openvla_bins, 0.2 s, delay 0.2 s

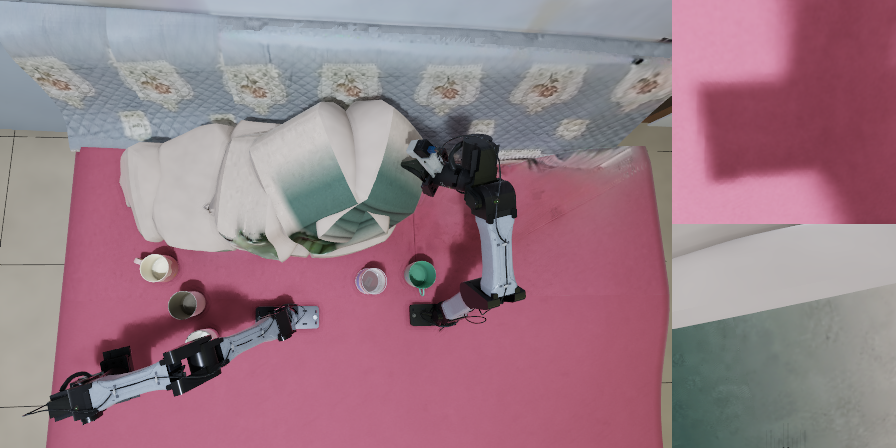R 171 -144 904, -78 -29 56, 45 -88 17, 0. L -582 405 1038, -17 7 98, -22 -98 3, 92. Camera 1220, 9 -15 -98

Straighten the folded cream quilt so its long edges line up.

115 127 137 127 131 125 0 128 128 128 128 128 128 255
